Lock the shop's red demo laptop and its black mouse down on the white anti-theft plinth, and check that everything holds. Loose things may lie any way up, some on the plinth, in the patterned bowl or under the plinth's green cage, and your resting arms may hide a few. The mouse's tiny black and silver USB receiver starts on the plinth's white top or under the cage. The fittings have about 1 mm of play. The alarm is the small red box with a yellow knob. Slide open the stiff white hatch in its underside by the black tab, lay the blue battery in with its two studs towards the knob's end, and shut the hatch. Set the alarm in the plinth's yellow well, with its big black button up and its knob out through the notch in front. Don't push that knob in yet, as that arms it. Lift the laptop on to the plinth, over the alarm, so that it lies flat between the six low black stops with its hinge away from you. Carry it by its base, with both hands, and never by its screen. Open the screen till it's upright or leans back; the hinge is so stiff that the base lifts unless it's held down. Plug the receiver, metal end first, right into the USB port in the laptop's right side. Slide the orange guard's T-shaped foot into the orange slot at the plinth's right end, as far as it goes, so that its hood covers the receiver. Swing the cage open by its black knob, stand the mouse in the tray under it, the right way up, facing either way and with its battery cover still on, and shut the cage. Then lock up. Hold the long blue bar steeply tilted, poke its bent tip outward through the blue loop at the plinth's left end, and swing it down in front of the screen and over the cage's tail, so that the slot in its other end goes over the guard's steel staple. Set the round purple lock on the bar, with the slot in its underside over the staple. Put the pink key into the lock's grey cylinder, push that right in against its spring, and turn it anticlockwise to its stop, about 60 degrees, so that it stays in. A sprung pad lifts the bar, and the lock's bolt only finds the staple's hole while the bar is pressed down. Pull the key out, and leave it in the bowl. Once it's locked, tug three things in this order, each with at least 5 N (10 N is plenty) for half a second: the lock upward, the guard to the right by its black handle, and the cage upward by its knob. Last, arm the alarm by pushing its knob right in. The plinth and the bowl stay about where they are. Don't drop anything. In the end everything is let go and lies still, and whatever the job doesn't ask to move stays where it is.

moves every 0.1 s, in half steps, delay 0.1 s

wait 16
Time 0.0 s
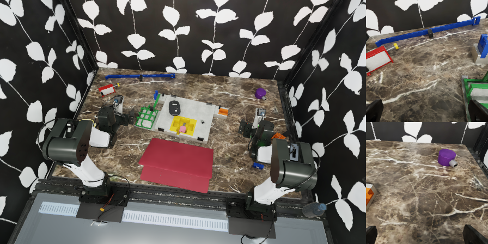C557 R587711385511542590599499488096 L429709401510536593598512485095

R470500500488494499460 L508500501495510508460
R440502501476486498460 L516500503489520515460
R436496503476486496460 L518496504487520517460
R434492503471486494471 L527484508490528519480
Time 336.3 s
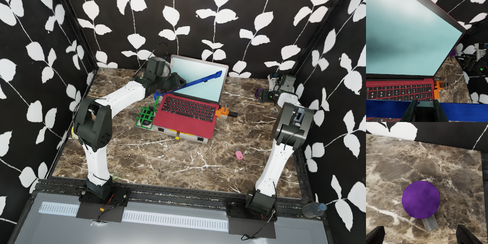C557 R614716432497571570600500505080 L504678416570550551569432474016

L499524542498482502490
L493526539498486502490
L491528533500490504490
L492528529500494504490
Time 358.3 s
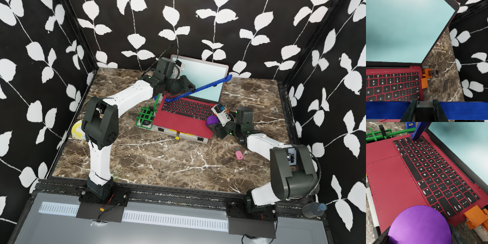C557 R535704378440554559571500571056 L514680409576554537564428474016

L436476600534460523490
L442478597536462523490
L448478595538464523490
L454478594538464521490
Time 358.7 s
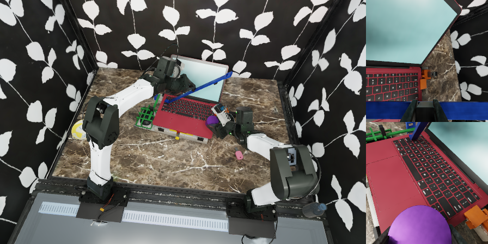C557 R536704378440554560571500571056 L515680409575555538565427478016

L455476592538466521490
L453476592538466519490
L453478592538466519490
L454480594540466521490
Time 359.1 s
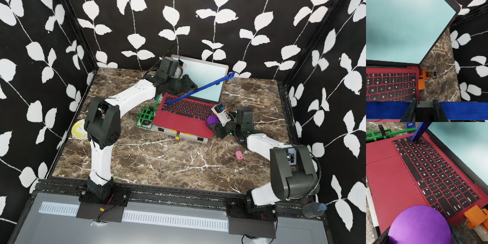C557 R536704378440554560571500571056 L517680409575555538565427478016

L456480594540466521490
L454480594540466519490
L450478594538468519490
L448478595538468519490
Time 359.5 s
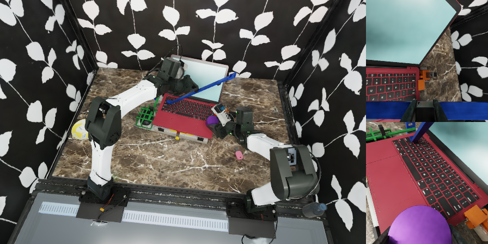C557 R536704378440554560571500571056 L518680409574556539566428479016

L448478595538468519490
L446478595538468519490
L445478589538470519490
L448480579536472519490
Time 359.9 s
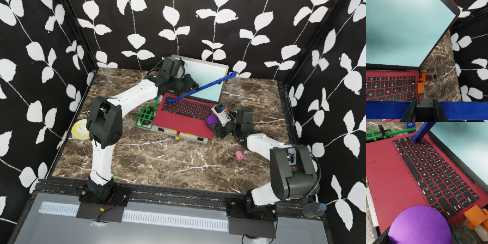C557 R536704378440554560571500571056 L518680412573554541566428477016

L451484566530474518490
L460490549523476516490
L471498535515480515490
L478504524509482511490
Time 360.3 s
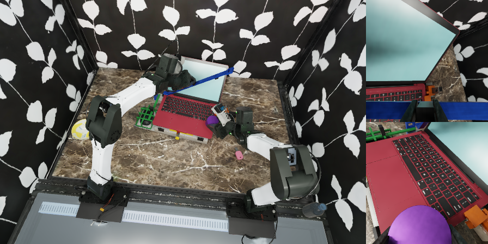C557 R536704378440554560571500571056 L514677418569552551570434473016

L481506518505484510490
L485504511502488506490
L489504509500490504490
L492502505500494502490
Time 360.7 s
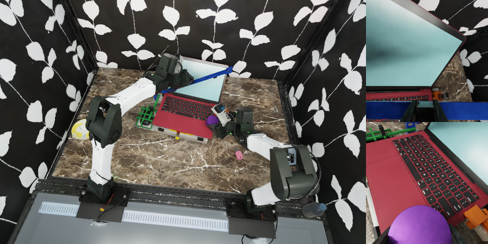C557 R536704378440554560571500571056 L512677420564553556573437475016

hold
hold
hold
hold
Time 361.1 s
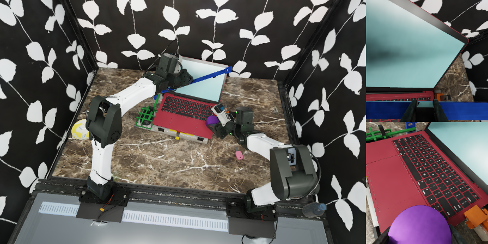C557 R536704378440554560571500571056 L512678421563553557574437476016

L502502496
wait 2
L493508491494510500490
L487514483490518501490
L484520473490526501490
L479522468492526501490
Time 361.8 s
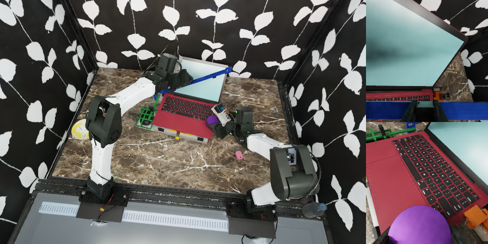C557 R536704378440554560571500571056 L511678420566554553573436475016

L485520469494522500490
L491510465496522500490
L495490466502520496490
L493486466504520496490
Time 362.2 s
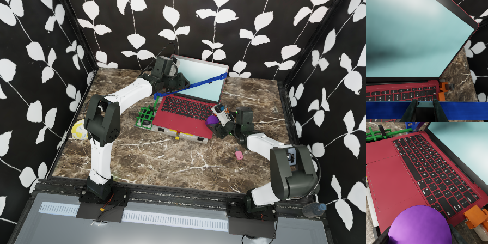C557 R536704378440554560571500571056 L508684418568557546572436472016

L492484473502516496490
L492488477502514496490
L490492477500514498490
L492494477500514498490
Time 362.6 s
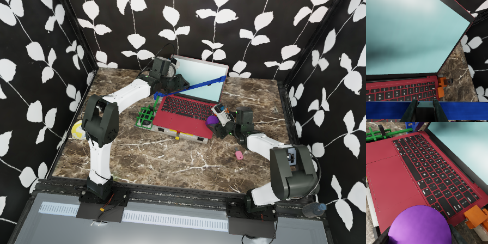C557 R536704378440554560571500571056 L507684416571555544569435468016

L490496479500512498490
L490498481500508498490
L491498483498508500490
L493498485498506500490
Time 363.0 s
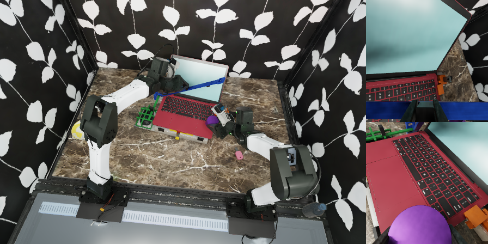C557 R536704378440554560571500571056 L507684415573554542568435466016

L493498487498506500490
L493498485496506500490
L495498484496506500490
L495498486
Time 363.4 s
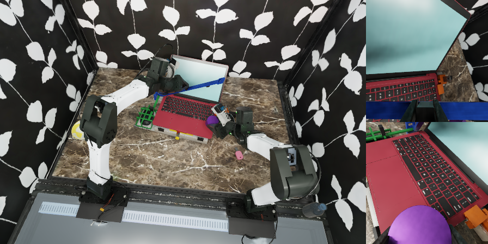C557 R536704378440554560571500571056 L507684415573554542568435465016

L495500486
L497500490
L500500494
hold
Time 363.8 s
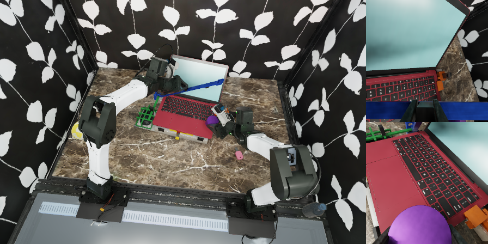C557 R536704378440554560571500571056 L506683413574555540567435465016

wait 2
L496500500
L492502503
L490502503
L486504503
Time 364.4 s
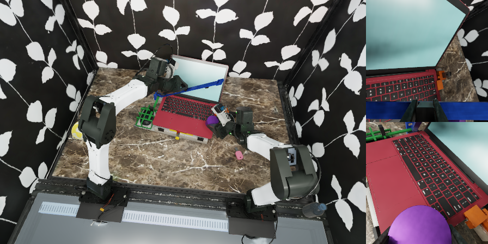C557 R536704378440554560571500571056 L506683413574555539567435465016

L486506501
L486508499
L490508497
L492508495
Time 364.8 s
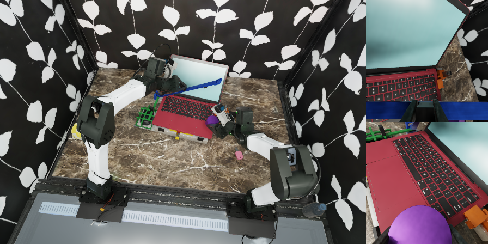C557 R536704378440554560571500571056 L504683413574555539567434465016

L496510496
L498510496
L498508502500492500490
L499508508500490500490
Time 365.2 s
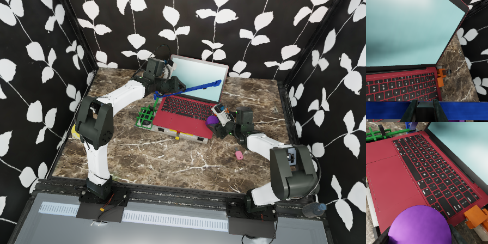C557 R536704378440554560571500571056 L503683412574554539566435464016

L499508508500490502490
L497508510498490502490
L497510510498490502490
L497510510498490502490
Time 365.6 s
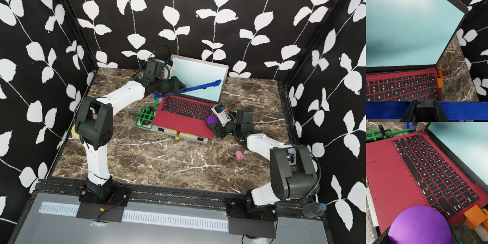C557 R536704378440554560571500571056 L503683412574554540566434464016

L497510510498490502490
L497510510498490502490
L497510508498492502490
L498510504
L498510502
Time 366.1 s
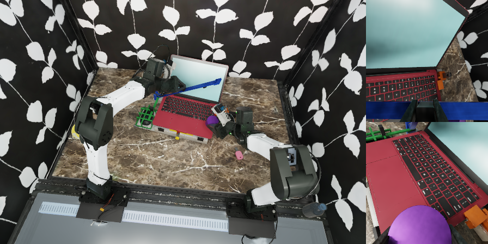C557 R536704378440554560571500571056 L503683413573553542567434466016

L498510500
L498510500
L498510498
L498510498
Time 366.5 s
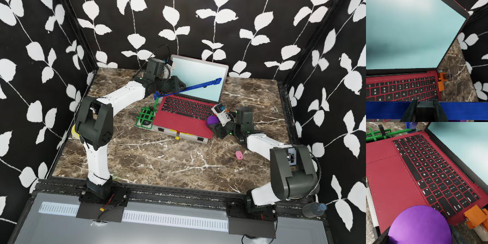C557 R536704378440554560571500571056 L503683413573553543568435466016

L498510498
L498510498
L498510498
L498510498
L500508506498494500490
L501508514496488500490
L502508524496484500490
L504508530496480500490
L503508536496476500490
